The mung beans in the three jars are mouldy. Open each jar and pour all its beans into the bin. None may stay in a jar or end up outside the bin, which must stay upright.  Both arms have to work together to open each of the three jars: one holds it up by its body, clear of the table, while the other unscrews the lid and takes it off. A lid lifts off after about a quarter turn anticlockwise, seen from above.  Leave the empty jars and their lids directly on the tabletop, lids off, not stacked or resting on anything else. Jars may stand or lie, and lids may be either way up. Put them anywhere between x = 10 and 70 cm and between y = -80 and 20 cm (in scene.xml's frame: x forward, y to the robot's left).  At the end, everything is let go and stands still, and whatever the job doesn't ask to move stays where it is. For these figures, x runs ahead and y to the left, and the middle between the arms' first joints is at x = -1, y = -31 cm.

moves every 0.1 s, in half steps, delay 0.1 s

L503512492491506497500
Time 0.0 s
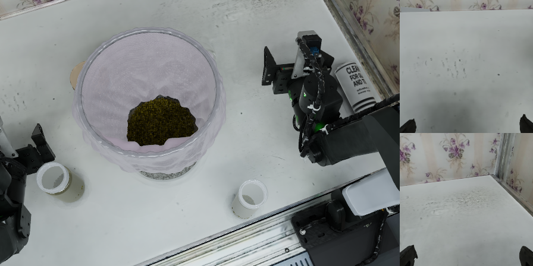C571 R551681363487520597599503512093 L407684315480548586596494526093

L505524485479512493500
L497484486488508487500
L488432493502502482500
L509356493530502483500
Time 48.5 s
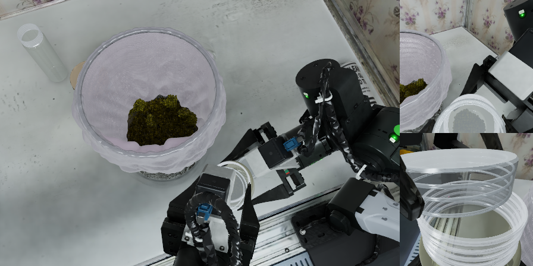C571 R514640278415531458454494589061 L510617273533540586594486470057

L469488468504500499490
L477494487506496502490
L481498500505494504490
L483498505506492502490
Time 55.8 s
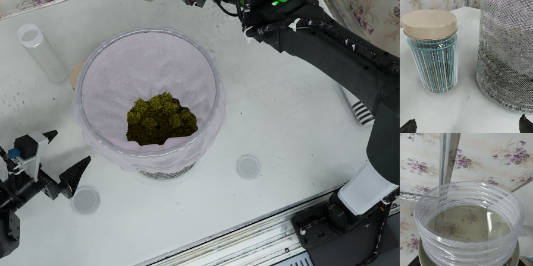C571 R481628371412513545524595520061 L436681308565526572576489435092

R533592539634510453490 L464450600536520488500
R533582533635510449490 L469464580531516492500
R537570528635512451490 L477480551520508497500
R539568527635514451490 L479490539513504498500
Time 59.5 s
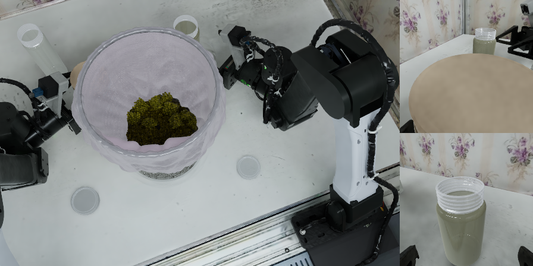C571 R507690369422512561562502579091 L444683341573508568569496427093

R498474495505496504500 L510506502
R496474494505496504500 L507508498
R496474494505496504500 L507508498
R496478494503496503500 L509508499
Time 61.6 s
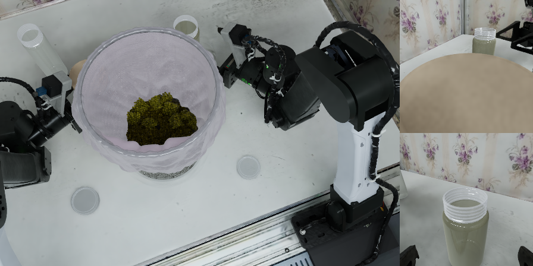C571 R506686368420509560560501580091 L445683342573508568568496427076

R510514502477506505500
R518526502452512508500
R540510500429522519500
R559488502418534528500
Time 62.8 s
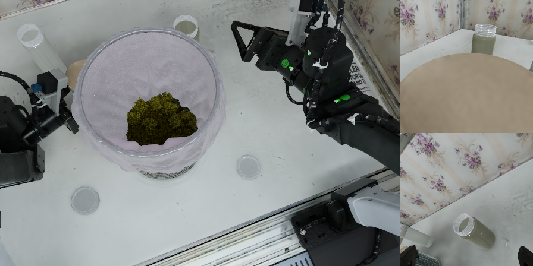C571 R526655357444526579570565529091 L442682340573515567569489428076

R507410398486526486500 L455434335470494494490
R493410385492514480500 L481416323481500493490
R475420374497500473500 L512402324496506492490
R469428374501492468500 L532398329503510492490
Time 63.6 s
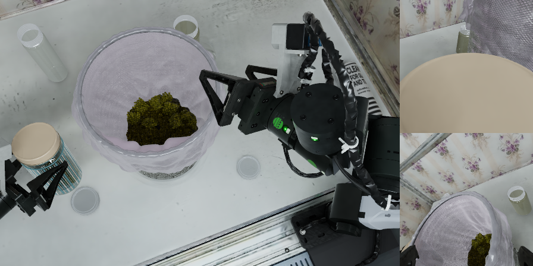C571 R510622312435532569572555542091 L436658294563523574578478441076

R451468363534468453500 L612428385524532515490
R451470359540466453500 L621432395525540520490
R450482355543464456500 L632434411522554521490
R450486355544464461500 L630424423524560521490
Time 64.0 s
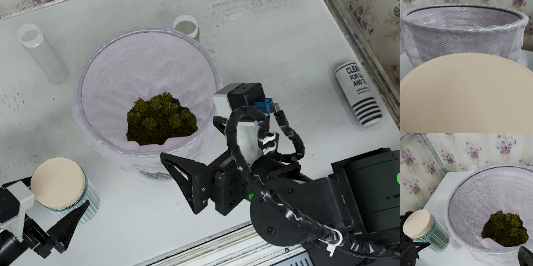C571 R499618285426538555566533567091 L452647277571520567569494428076

R454500375540472466500 L610428442524554517490
R456510393536476470500 L588436455521546512490
R467510433526488480500 L557452472516532508490
R475504457519492490500 L538458482514524503490
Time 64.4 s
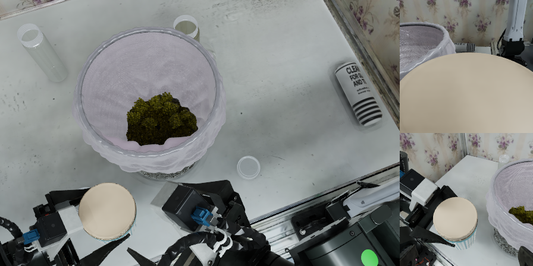C571 R490619262422544545555511583091 L471640267588523542543501410076

R487494483511498498500 L520464486516514502490
R495488496508502501500 L511464487519508500490
R497486501508502501500 L506462489522506499490
R497486501508502501500 L504460489522506499490
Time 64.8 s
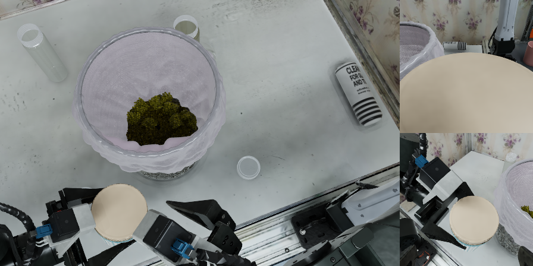C571 R488621258422545544552507585091 L473640267589525537539499408076

R497488501508502501500 L503462491522506499490
R497490501508502501500 L504460489522506499490
R497492501506502500500 L503466491517506500490
R499496502 L503474492513504498490
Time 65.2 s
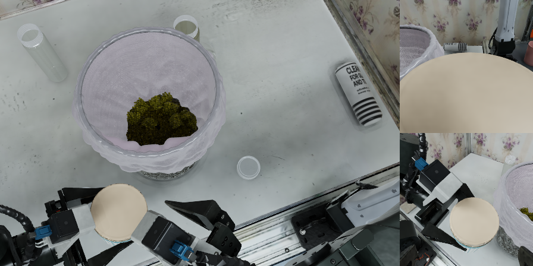C571 R488620258422544545553506585091 L474638267589524538538502408076

L505482493509504499490
L504492495505504498490
L503498499
hold
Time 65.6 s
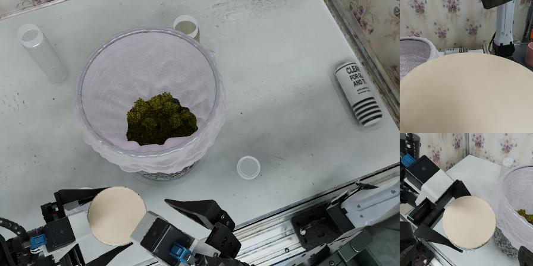C571 R488619258423543547553504584091 L474635266590522538537507407076

hold
L500504500
L500506500
L500506500
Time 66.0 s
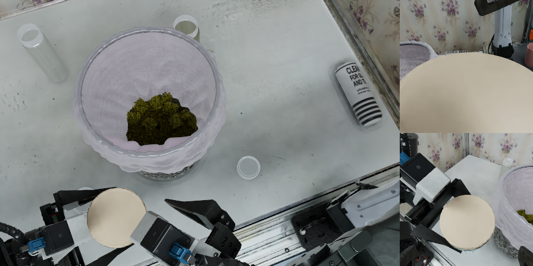C571 R488619258423543547554504584091 L474634266590521537536509407076

L500506500
L499506502
L499506502
L499506502
R480496491497492503500 L500506500
R460494481494484506500 L499506502
R442508501494488504500 L499506502
R432528522497494503500 L497506501
R438548535501498498500
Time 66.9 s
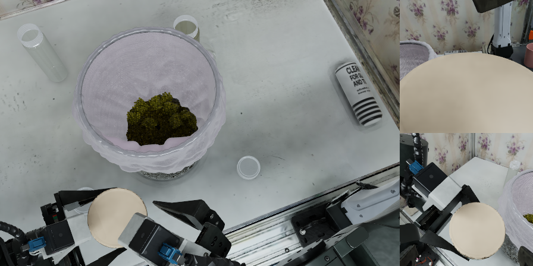C571 R483618258420542544551506586091 L474635266591521537536508407076

R448554532501500496500
R465542521499500496500
R477530517499502497500
R488522510
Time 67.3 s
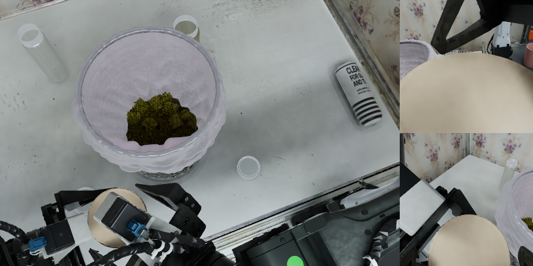C571 R477625264423543547553503585091 L474635266591521537536508407076

R492518505
R492514504
R493512502
R493512502
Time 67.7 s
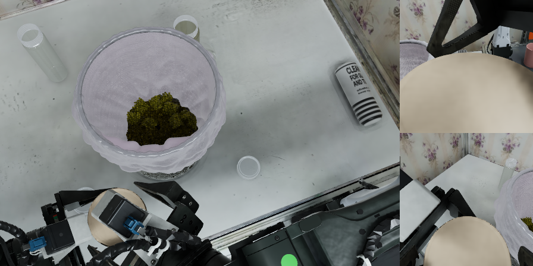C571 R477626265424543548554502584091 L474635266591521537536508407076

R493512502
R495512502
R496508501
hold
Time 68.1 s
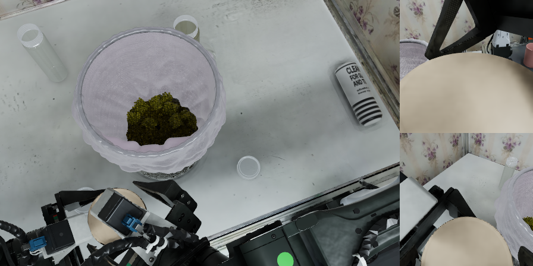C571 R476627266424544547554503584091 L474635266591521537536507407076

hold
hold
hold
hold
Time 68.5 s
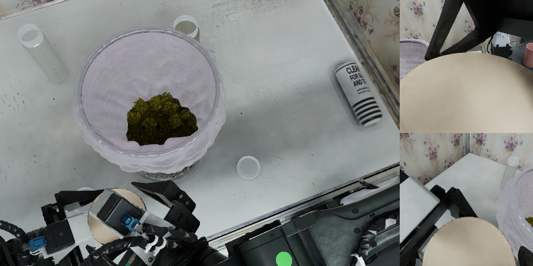C571 R476627265423544546553504585091 L474635266591521537536507407076

R502504501
R499508502
R499506502
hold
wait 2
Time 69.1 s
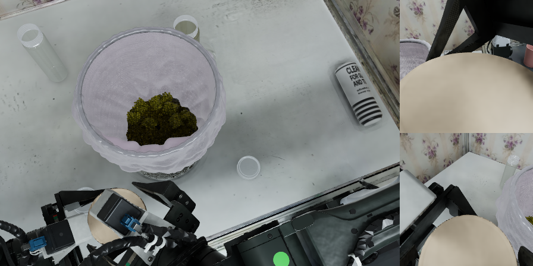C571 R475629266424544547553503585091 L474635266590521537536508407076

hold
R500498500500500500460
R500498500500500500460
R500498500500500500460
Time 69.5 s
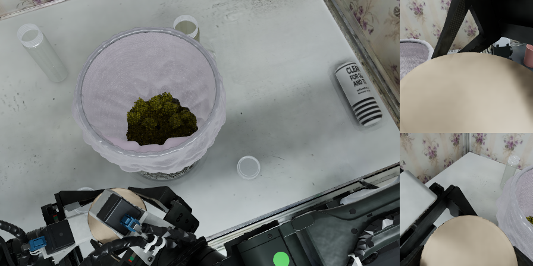C571 R475629266423544547553503585075 L474635266590521537536508407076

R502498501500500500460
R502498501500500500460
R488492481502480501490
R476486461504458501490
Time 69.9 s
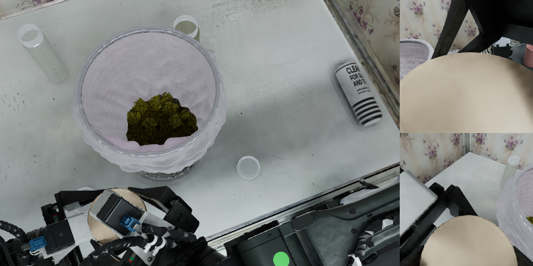C571 R475629266423544546553503585075 L474635266590521537536508407076

R478488449506436500490
R482490438509418499490
R492492433511404500490
R500496430511396500490
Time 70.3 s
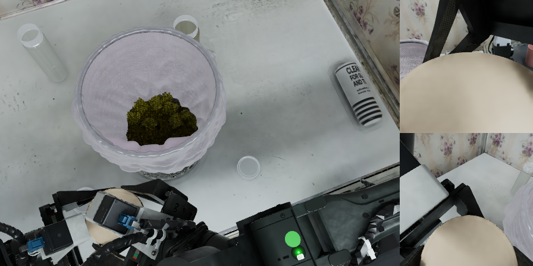C571 R475628265416545532535498594075 L474635266590521538537508407076

R509504433511392498490
R519510435510392495490
R525512437510392495490 L501498504
R533514438511392493490 L499498504
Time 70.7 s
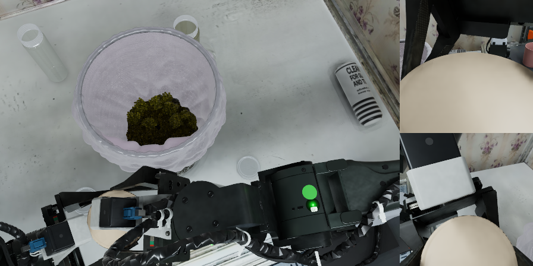C571 R475629265411546499494492600075 L474635265591521536536507407076

R546518438509388493490 L498496506
R558524440508384490490 L498496506
R557524453507388486490 L496494505
R562524463506392483490 L497494503
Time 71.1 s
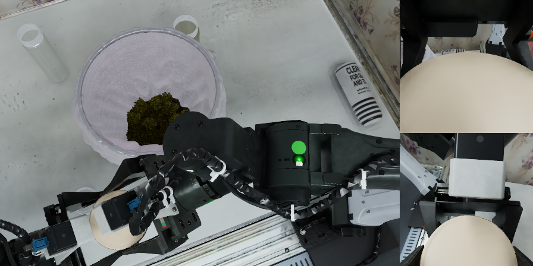C571 R476629265420548465453485587075 L475636265591522536535507407076

R549514471502408484490 L497494501
R538510482499426485490 L497494501
R526504486497446486490 L500496500
R516500491497462490490 L501496498
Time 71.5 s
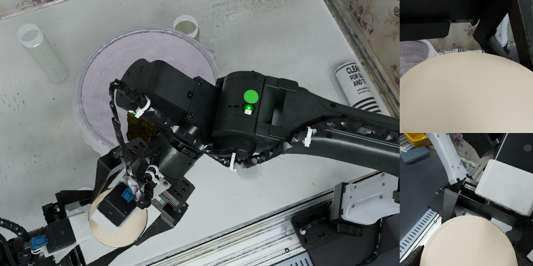C571 R475629266440553440423482561075 L474636266590522537537507407076

R511498493496476492490 L503496497
R503496497497486497490 L503498497
R513496494495492492490 L503498497
R520496492492494487490 L501498496
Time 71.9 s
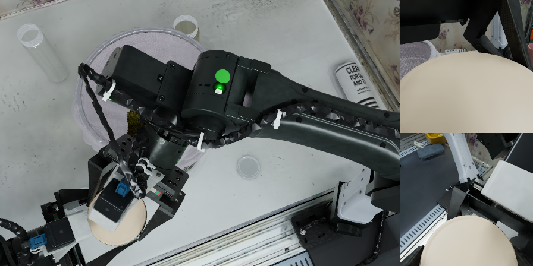C571 R475629266449555434416484552075 L474635266590521538537507407076

R525484490492494487490 L501498496
R530472487491494488490 L501500496
R538460488491490495490 L501500496
R546458489492486497490
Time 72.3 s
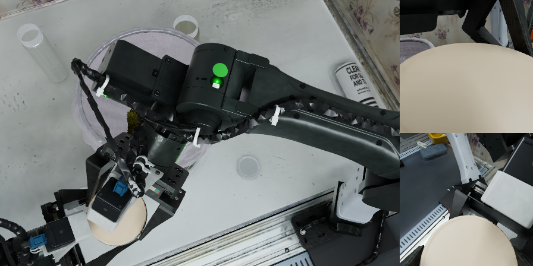C571 R476626266450556434415483550075 L474635266590521538537507407076

R552470510491490495490
R550480526489494496490
R539492529489500494490
R528494523489502494490
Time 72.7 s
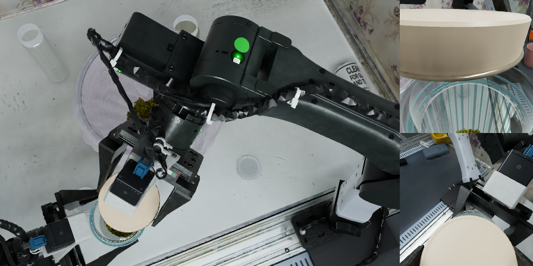C571 R481621271449556435415481550075 L474635266591521537536507407076

R519492500491498497490
R517490489489496496490
R514488484489496496490
R514488484489496496490
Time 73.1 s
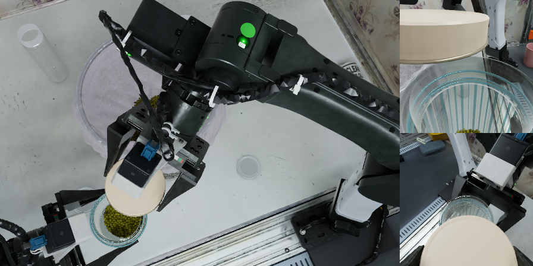C571 R482622275448557436416481551075 L474635266591521537536507407076

R512488483489496496490
R512488483488496498490
R511488487490496498490
R508492490492498497490
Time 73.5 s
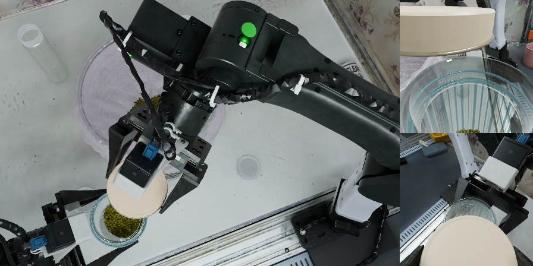C571 R483621274449556434416483551075 L474636266591521537536507407076

R505494493
hold
hold
hold
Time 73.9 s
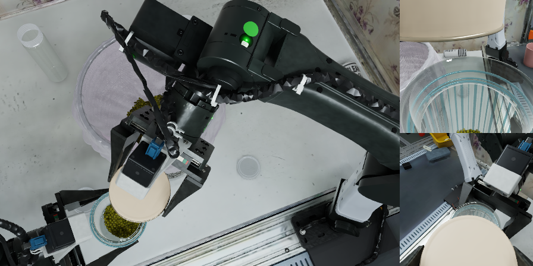C571 R484620273450554432415485551075 L474635266591521537536507407076

hold
R495502515502510501490
R490502528504520501490
R506504553504540499490 L505496493481502493490
R524500575506556500490 L509494488460504486490
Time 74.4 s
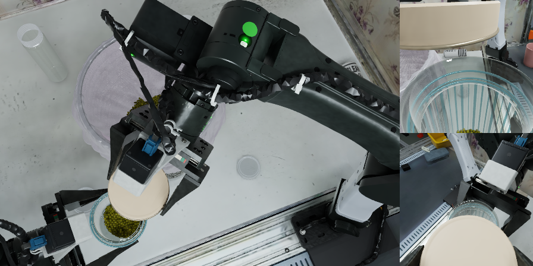C571 R483621274448554433417487554075 L474635266591521537536507407076

R561494603507578505490 L510478489438504478490
R583490623507594509490 L513470492419504471490
R597494637508604513490 L518456504399502468490
R597494643511610517490 L519448511389500466490
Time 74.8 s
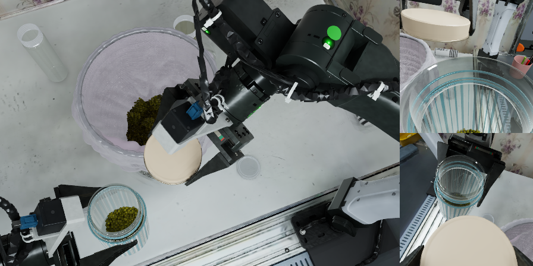C571 R496622288428554457443489581075 L475630266593521531535482408076

R596496647512612521490 L520444522379496469490
R595494649513614524490 L519448530374492472490
R598494652515614529490 L518462538371486475490
R604492654519614535490 L516472544370482479490
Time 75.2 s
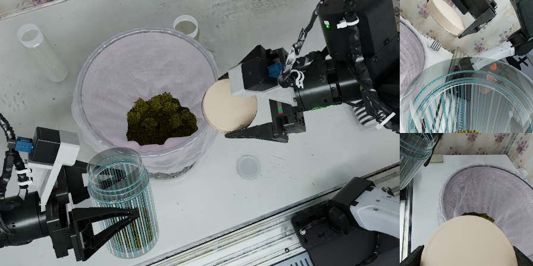C571 R515623306412548504496484599075 L477619274595521523531434431076

R594522651518606532490 L516484550368478482490
R586546646515598529490 L517492559369474487490
R559576636509582522490 L516504563367470492490
R541592634507570517490 L515510565366466494490
